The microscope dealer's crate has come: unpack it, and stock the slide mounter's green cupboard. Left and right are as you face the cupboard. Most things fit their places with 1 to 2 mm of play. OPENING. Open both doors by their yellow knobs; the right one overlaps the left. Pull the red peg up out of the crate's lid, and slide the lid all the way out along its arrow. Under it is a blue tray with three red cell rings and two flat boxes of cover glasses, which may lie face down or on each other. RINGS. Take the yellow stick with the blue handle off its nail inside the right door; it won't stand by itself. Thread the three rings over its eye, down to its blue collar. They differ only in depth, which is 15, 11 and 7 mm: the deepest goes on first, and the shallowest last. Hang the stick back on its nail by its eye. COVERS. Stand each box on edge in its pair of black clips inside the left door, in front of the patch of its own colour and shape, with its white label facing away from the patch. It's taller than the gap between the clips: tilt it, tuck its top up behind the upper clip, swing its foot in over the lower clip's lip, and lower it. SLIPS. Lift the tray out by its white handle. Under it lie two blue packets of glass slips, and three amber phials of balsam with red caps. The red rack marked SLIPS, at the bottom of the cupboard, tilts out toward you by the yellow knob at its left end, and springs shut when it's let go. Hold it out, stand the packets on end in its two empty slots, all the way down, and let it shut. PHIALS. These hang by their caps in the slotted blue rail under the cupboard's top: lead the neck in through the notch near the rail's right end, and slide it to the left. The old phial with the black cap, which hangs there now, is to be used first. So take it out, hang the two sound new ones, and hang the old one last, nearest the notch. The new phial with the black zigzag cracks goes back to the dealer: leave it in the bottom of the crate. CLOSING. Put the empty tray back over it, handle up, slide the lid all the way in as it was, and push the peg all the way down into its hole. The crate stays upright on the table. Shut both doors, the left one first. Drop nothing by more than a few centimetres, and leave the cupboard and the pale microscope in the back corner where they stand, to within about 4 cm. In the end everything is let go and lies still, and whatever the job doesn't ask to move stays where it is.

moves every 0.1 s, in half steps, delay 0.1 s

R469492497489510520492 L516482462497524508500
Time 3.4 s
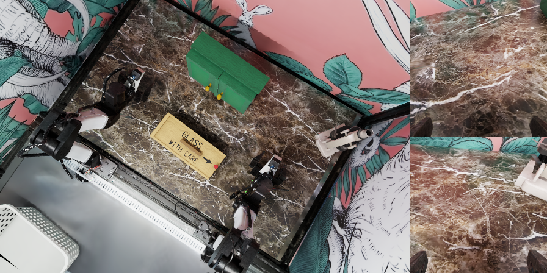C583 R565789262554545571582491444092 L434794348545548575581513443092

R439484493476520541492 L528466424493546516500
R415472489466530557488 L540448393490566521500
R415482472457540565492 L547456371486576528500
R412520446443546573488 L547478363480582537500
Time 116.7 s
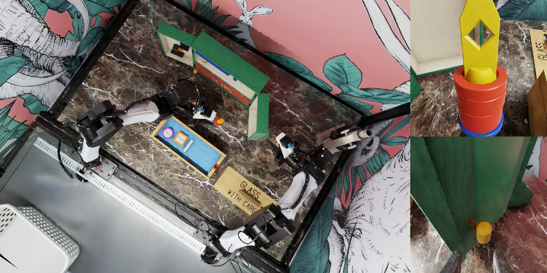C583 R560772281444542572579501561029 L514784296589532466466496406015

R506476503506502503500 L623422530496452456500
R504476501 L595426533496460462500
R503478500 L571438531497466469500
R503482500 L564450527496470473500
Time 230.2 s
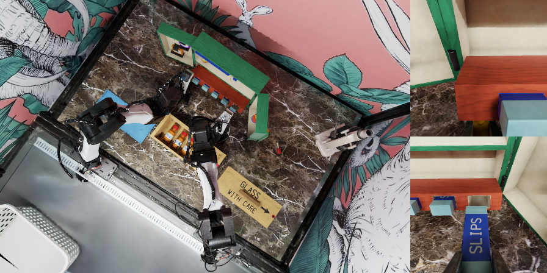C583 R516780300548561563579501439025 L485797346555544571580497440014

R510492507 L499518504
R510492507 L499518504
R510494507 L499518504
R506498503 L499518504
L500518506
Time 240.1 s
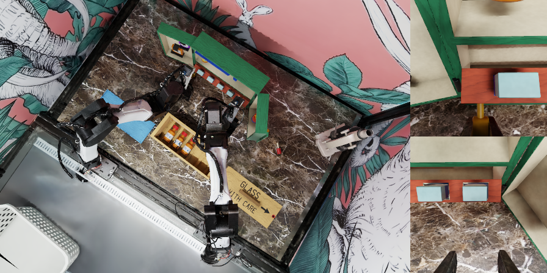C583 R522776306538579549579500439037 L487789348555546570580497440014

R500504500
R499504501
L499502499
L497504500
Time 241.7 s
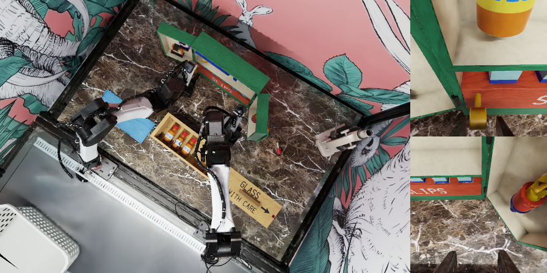C583 R522757295538577552579503439037 L489786350556545570579497439029

R509504472492500500500 L475442449517500489505
R507506479494500500500 L486422449531498477505
R507502484 L513420465547496465508
R507502484 L528416483555494456505
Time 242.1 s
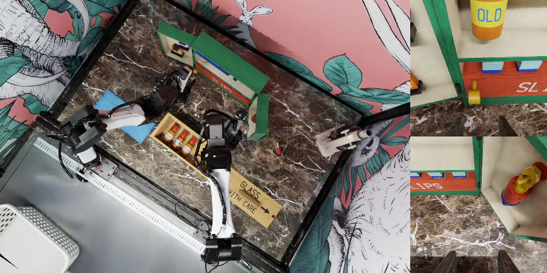C583 R523757292538578550579501438037 L486778340560535572577497437036

R506500486 L537408503559492452507
R503496492 L538412510559492452505
R500494494 L532432524545492463500
R499496499 L531440537530494473500
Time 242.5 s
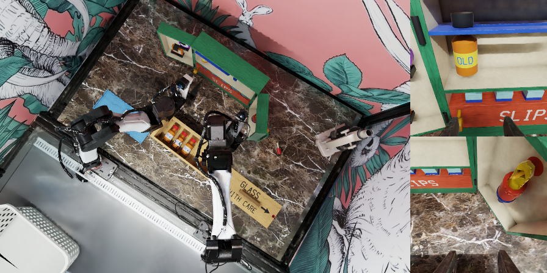C583 R524757290538579549579500438037 L491771340563508577577499437043

L527448538520494480500
L521464533511496489500
L511494523506496497500
L506512517
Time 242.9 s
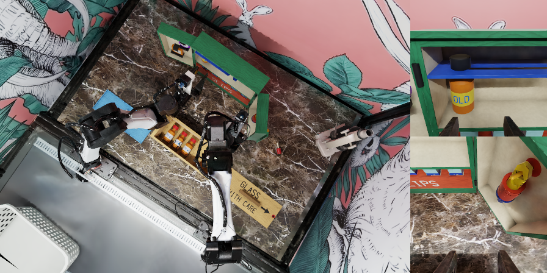C583 R523757290538579549579500438037 L496762344562493578578497438043

L506518511
L504516510
L504514510
L504512510
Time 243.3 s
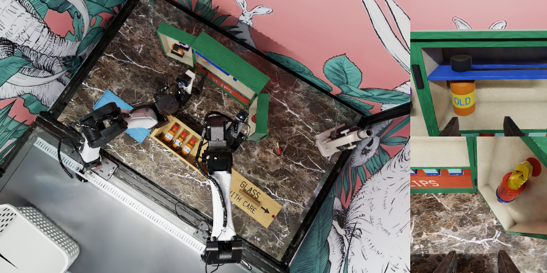C583 R523757290538579549579500438037 L496762344562493578578498438043

L503510508
L500504506
hold
hold
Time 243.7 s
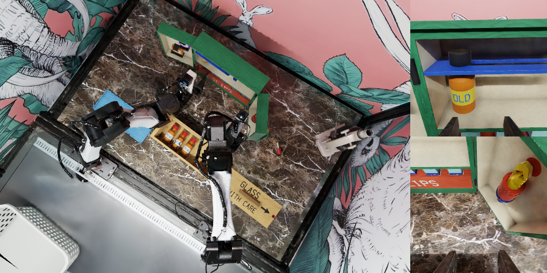C583 R523757290538579549579500438037 L496764345562494578578498438043

hold
hold
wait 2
L508502514
L518502527
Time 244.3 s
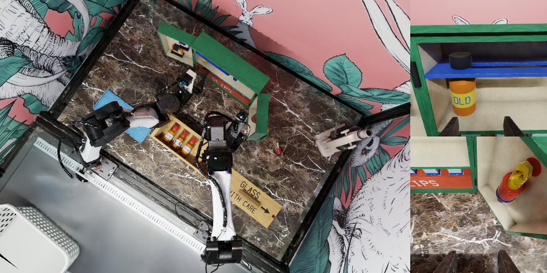C583 R523757290538579549579500438037 L496763345562493578579498438043

L524502535
L521508533
L518514521496502504500
L520516514494504506500
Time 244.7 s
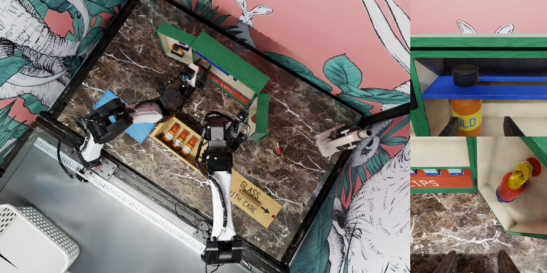C583 R523757290538579549579500438037 L499762351559490580580497440043

L520516511494504506500
L518514510496504504500
L518514510496504504500
L517516509496504504500
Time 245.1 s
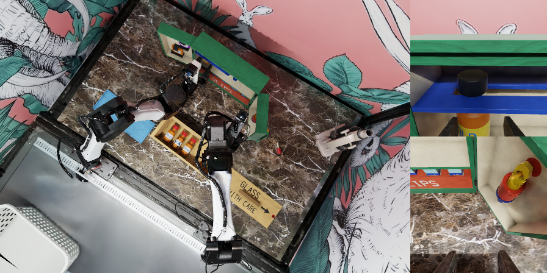C583 R523757290538578549579500438037 L501761354559491580580497441043

L518514510494506506500
L514514506496506504500
L511514503496506504500
L508516497496504504500
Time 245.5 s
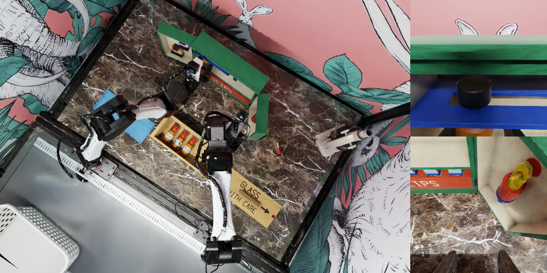C583 R523757290538578549579500438037 L502761356559491580580497441043

L508516494496504504500
L507512496496504504500
L507512496496504504493
L507510496497504503493
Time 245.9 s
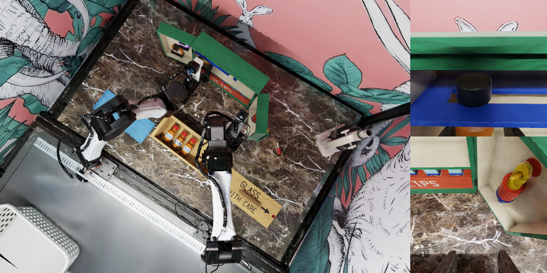C583 R523757290538578549579500438037 L502762356559492580580498440042

L506506497496504501486
L504504496497502500486
L503502497499502499486
L501502499500500500486
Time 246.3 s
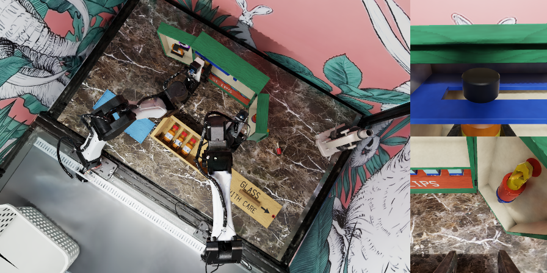C583 R523757290538578549579500438037 L503763356560493579579498439031

L501502499500500500493
L501502499500500500493
L500502500500500500493
hold
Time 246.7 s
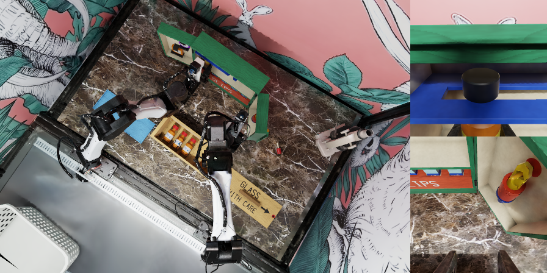C583 R523757290538578549579500438037 L503763356560493579579498439031

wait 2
L504500496
L508498492
L525498480
L540498469
L551498458
L552498456
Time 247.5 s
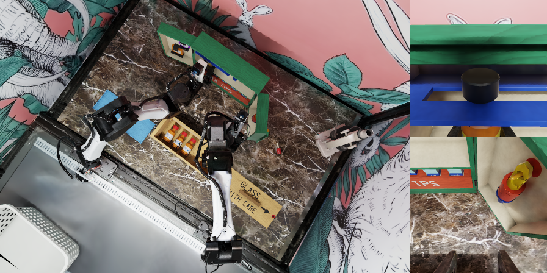C583 R523757290538578549579500438037 L507763353561493579579497439031

L545498460
L540498466499494501490
L537498469499494501490
L533498473500494503490
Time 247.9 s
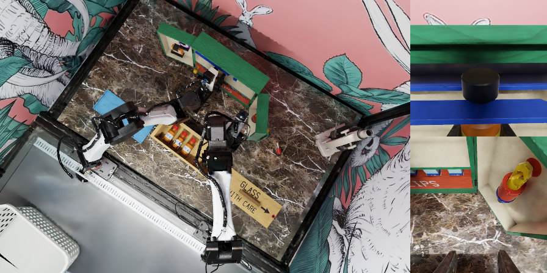C583 R523757290538578549579500438037 L517763345563493578578497437031

L525498477500494503490
L520498483501494501490
L516498487501494501490
L514498489501494501490
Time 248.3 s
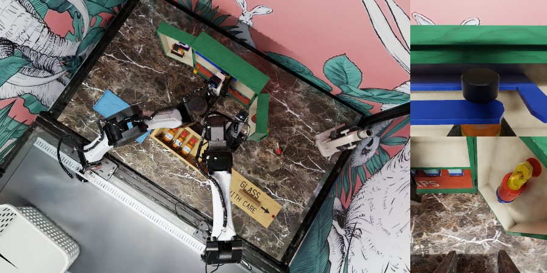C583 R523757290538578549579500438037 L522763342563493578578496437031

L510498490500494503490
L508498492
L508498492
L511498492
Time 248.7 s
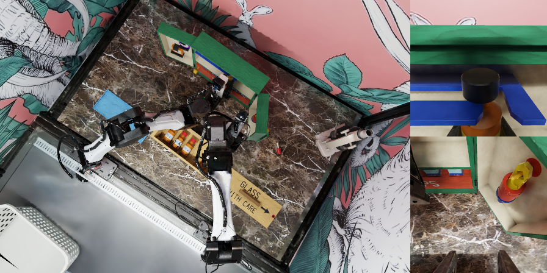C583 R523757290538578549579500438037 L524763340562494578578496438031

L508498492
L506498494
hold
hold
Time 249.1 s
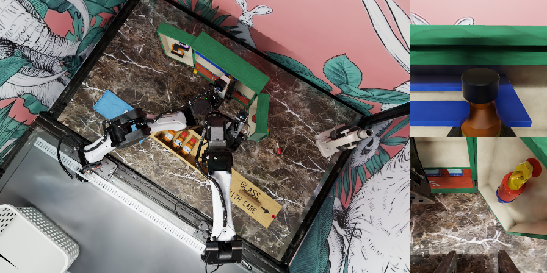C583 R523757290538578549579500438037 L525763339561494579579496439031

hold
L492498492
L486498483
L480498477
L475498472
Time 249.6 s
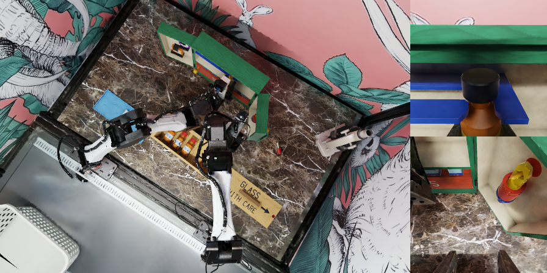C583 R523757290538578549579500438037 L525763339561493579579496439031

L469498469
L468498470
L472498475
L475498480
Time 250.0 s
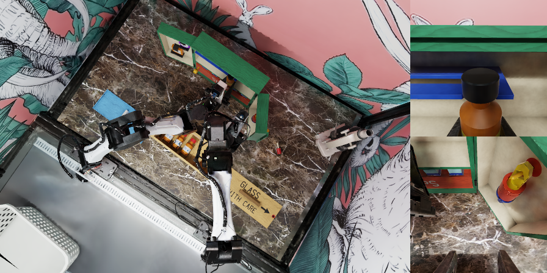C583 R523757290538578549579500438037 L522763334561493579579496438031

L476496482
L476496482
L476482482
L477466483
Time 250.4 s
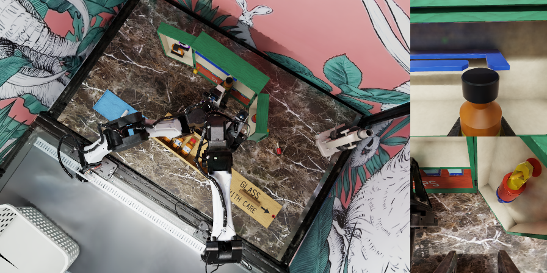C583 R523757290538578549579500438037 L520767332561496579579498439031

L477466486503498494490
L482464490503498494490
L484454496504498490490
L484450499504498490490
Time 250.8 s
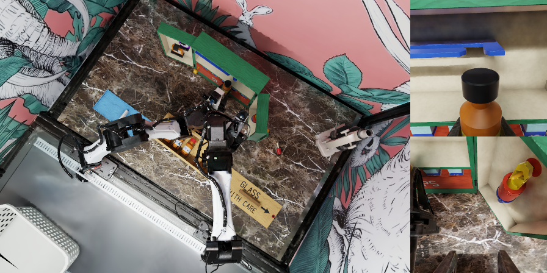C583 R523757290538578549579500438037 L519769330562498579579500438031

L484450499504498490490
L484450499504498490490
L489452500504498490490
L493466499503498492490
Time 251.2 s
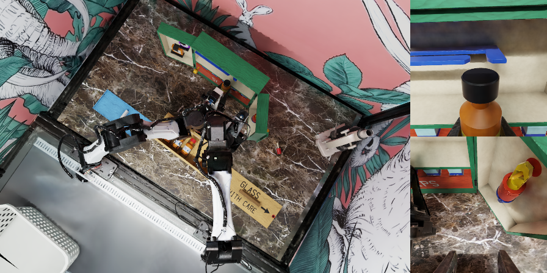C583 R523757290538578549579500438037 L518766330561496579579499439031

L497488500
L499504499
L501508499
L501508499
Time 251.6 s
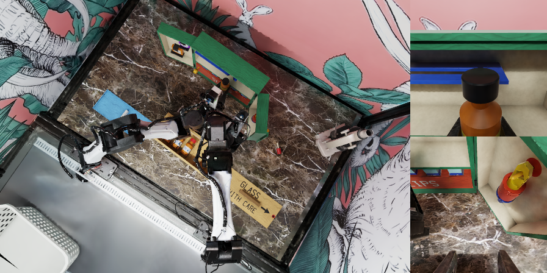C583 R523757290538578549579500438037 L517762330560493579579497439031

L501506499
L501506499
L503506500
L501506501
L501506501
L501506501
L501506501
R476508490492500506500 L473506510501506501490
R451516482483498511500 L446508520501510501490
R429522474477498517500 L422504527501514501490
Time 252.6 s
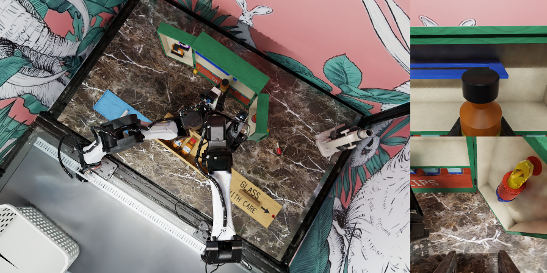C583 R523758290538580548579500438037 L516765329562495579579499438031

R442510479483500514500 L442472530504510493490
R443510472483502517500 L445452524506512486490
R442514467479504518500 L445454515504516484490
R428518465476504521500 L429470514503520489490
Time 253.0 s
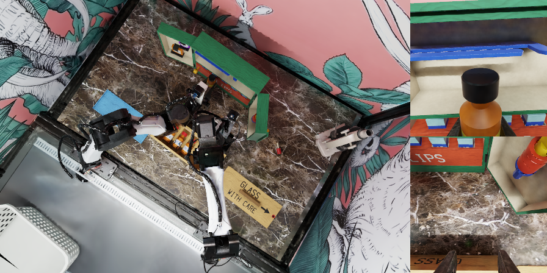C583 R514761287532586540580499440037 L504767335564498577577501436031

R441514472480502517500 L450470515503516489490
R443516466479504518500 L449468520503516489490
R441516463476504518500 L445468515503518489490
R428518462473504521500 L429474514501522490490
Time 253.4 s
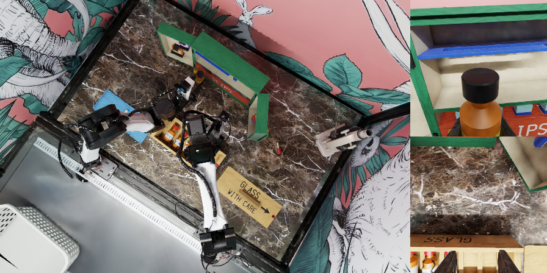C583 R504764284525592531580499439037 L492767338569498572572501431031

R442514467480502517500 L449470514503516489490
R443514463477502517500 L450470513504518487490
R441514460476504518500 L448472510503520489490
R428516459472504520500 L431478510501522490490
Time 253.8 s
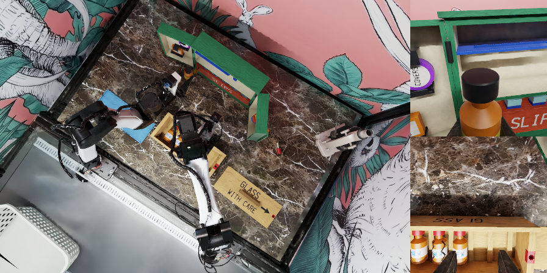C583 R495767282518596522580499440037 L482767342573498568568501427031

R442512465477502517500 L448472513503516489490
R445514462476504516500 L450470510503518489490
R442516459475504517500 L448474507504522490490
R431518459473504518500 L434480507503524492490
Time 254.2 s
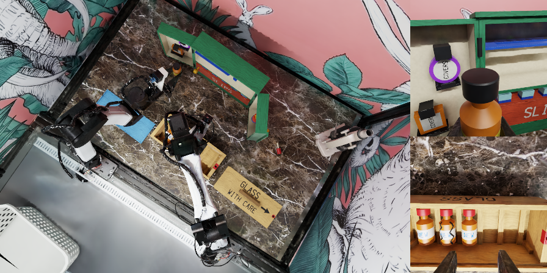C583 R486770279510599513580499440037 L471767345576498564564500424031

R443514463477502517500 L448476510503518492490
R468514470483504511500 L460476500503520492490
R486512477489504506500 L469478494504520493490
R493514482490504504500 L465482496503518494490
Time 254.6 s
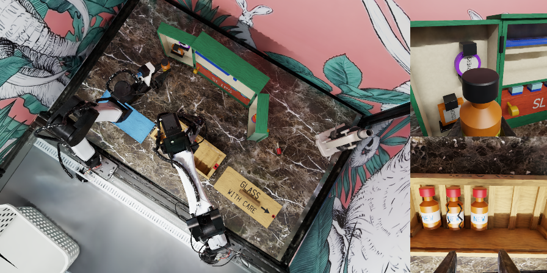C583 R479773276505600506580500440037 L462766349580497560560499420031

R494520483492502503500 L463482503503514494490
R496520484492502503500 L473480499503514494490
R496516487493502501500 L479482496503514494490
R494512489494502503500 L482484496503512494490
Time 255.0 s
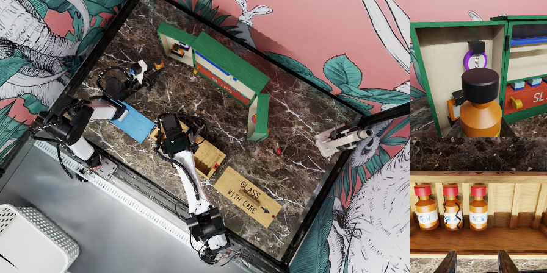C583 R479775276504600505580500439037 L456766351582497558558499418031

R496512487494502503500 L483484497503510494490
R497512486493502501500 L489484494503508494490
R496512487493502501500 L494486494500506494490
R496514487 L499488493500504494490
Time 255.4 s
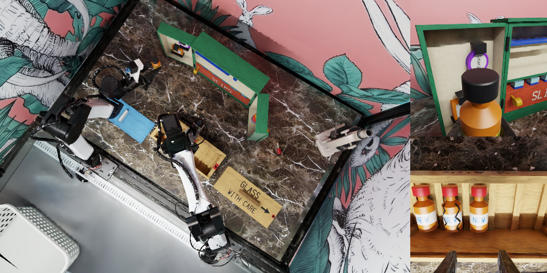C583 R479777276504600505579500439037 L454765351583496555555499416031

R496518487 L497488494
R497516486493500501500 L496488496
R497508489 L497488497
R496504487 L497488497
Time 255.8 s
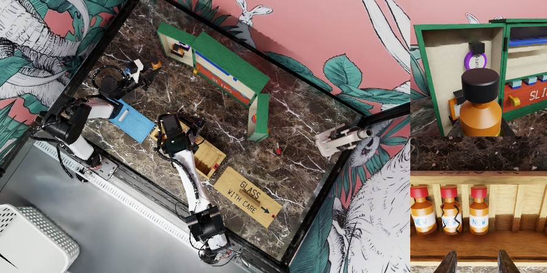C583 R479779276504600505579500439037 L454765350584495554554498416031

R496504487 L497490500
R497504486 L497492500
R497504486
R499504487
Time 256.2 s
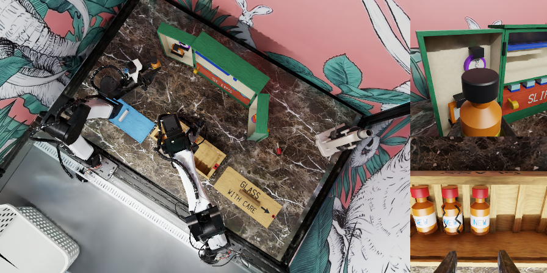C583 R479779276503600505579500439037 L454764350584493554554498416031

R500502489
R500502489
R500502492
R500500494
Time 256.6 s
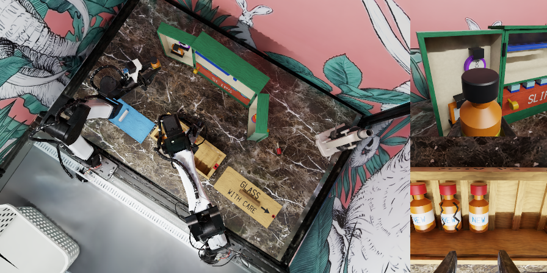C583 R479779275503600503579500439037 L454763350584493554554498416031

hold
hold
hold
hold
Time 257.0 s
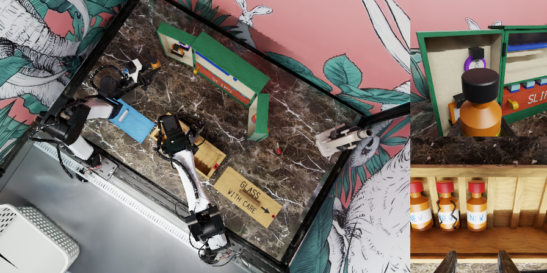C583 R479779274503600502579499439037 L454763350584493554554498416031

hold
R503524506
R504548507503502500500
R504568510
R503570517
R500546525508502503500
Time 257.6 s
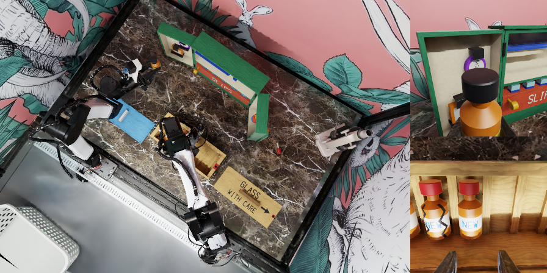C583 R479787272504600499579496439037 L454763350584493554554498416031

R500538528508502503500
R500532525508502503500
R503536520507502501500
R504530516507502501500
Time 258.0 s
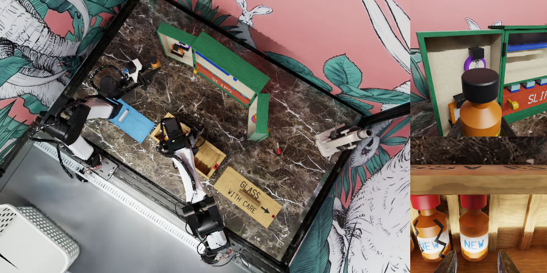C583 R479794273504600499579497439037 L454763350584493554554498416031

R503524517507502501500
R504518518507502501500
R504518518507502501500
R506520514
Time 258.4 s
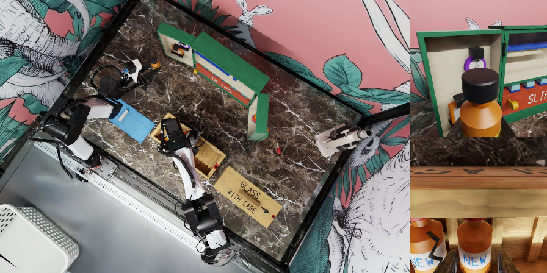C583 R479798274504600500579497439037 L454763350584493554554497416031

R507520513
R507520513
R506516514
R507510513
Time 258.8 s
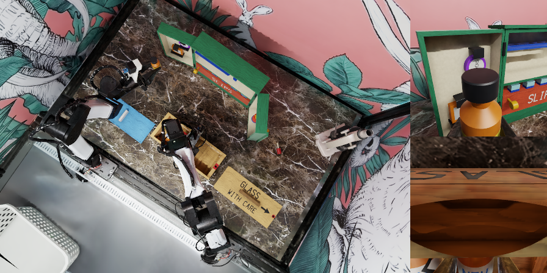C583 R479801274504600501579497439037 L454764350584494554554497416031

R507506513
R506502511
R507502510
R507502510503502500493
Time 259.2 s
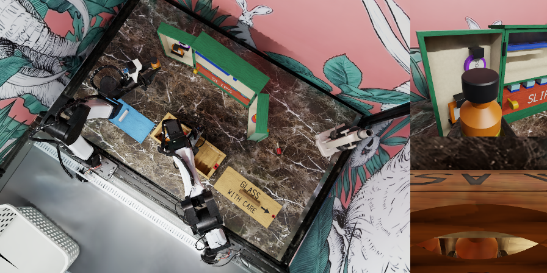C583 R479801274503600501579498439037 L454764350584494554554497416031

R507502510503502500493
R506502508503502500486
R506502508503502500486
R504502507503502500493
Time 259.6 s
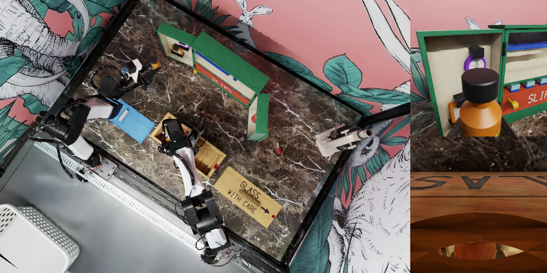C583 R479801275503600501579498439031 L454764350584494554554497416031

R504502507503502500493
R506502506503502500493
R506502506
R506502506
R506502506
R506502506
R506502506
R506502506
R506502506
R506502506
R506502506
R506502506
R506502506
R506502506
R503472503
R500442500501500499490
R499412501
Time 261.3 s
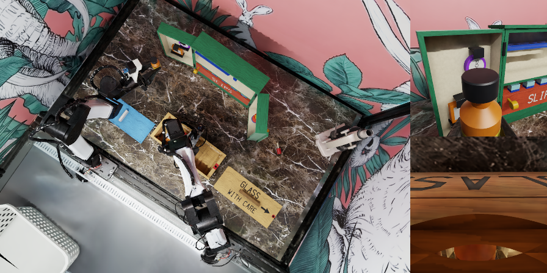C583 R479801275503600501579498439031 L454764350584494554554497416031

R496388499
R496368490
R497352480
R513362499517500486490
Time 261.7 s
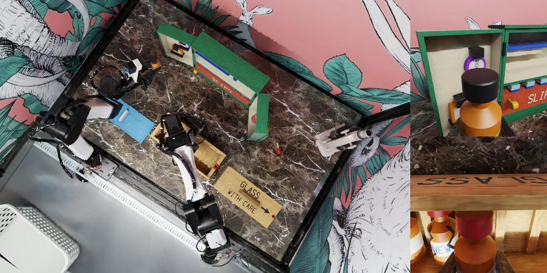C583 R478789277503600502578499438031 L454764350584494554554497416031

R531380517531500475490
R547412535544500462490
R554432554554498455490
R558440572562498452490
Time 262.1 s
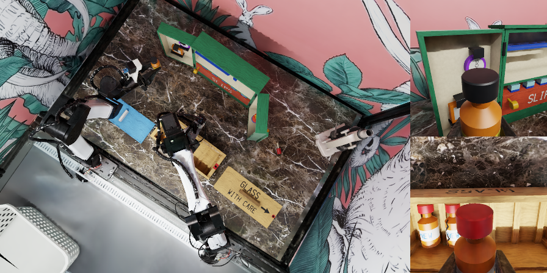C583 R482776281513598514578499437031 L454764350584494554554497416031

R558442584569498451490
R556434593574498449490
R555426600578498451490
R554416605581498451490
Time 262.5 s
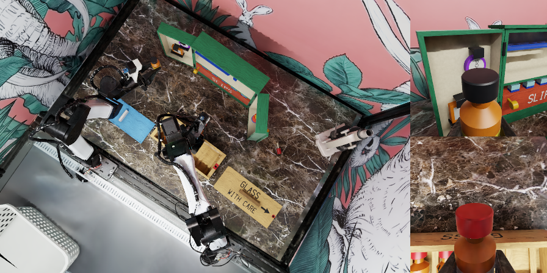C583 R491777289535586537578495437031 L454764350584494554554497416031

R554410605584498451490
R551402605584498451490
R554394605586500451490
R552386606588500452490
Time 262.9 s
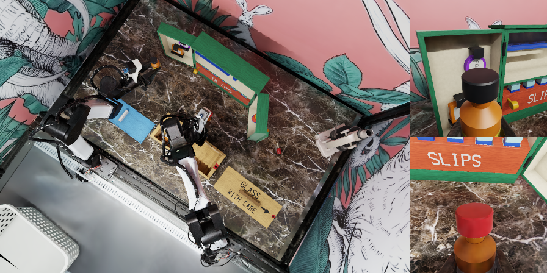C583 R500776302552558563580494440031 L454764350584494554554497416031

R549390603588502452490
R548400599588502452490
R548406593586502451490
R545406582574500460490
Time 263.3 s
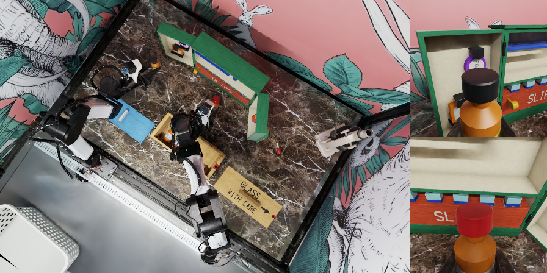C583 R506773314559528576580495440031 L454764350584494554554497416031

R542404571562500472490
R530400555551498483490
R510396541540496492490
R491408525531494497490
